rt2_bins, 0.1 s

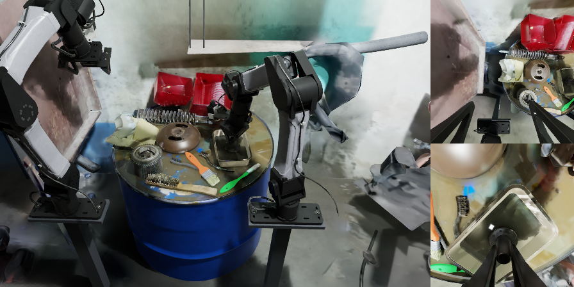R 287 -160 57, 16 15 -98, 81 -58 4, 24. L 273 257 319, 46 0 -89, 1 -100 0, 92. Camera -614 -133 790, 77 3 -64, 3 -100 0

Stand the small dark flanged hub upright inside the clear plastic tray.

0 127 128 127 127 130 128 219 128 128 128 128 128 128 0
